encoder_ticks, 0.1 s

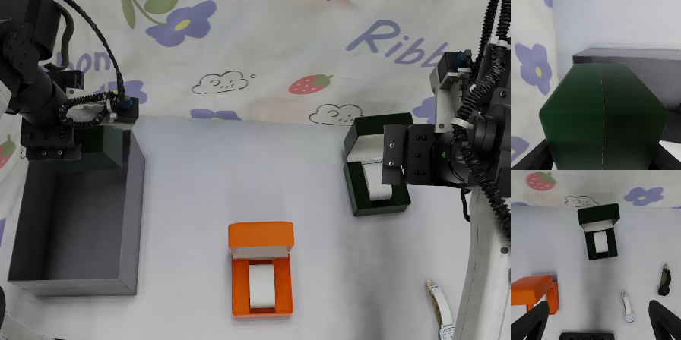R joints -13 76 97 -85 -7 -11, 271 -271 306, 45 1 -89, 0 -100 -1, 94. L joints -3 96 103 -84 -2 82, 337 217 236, 21 3 -98, -97 -8 -21, 78. Camera -12 -66 826, 44 2 -90, 4 -100 0
1900,2918,3155,1086,1973,1919,94,2012,3143,3217,1089,2023,2982,78

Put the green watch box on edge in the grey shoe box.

1900,2918,3155,1086,1973,1919,94,2033,3133,3200,1093,2031,3012,56
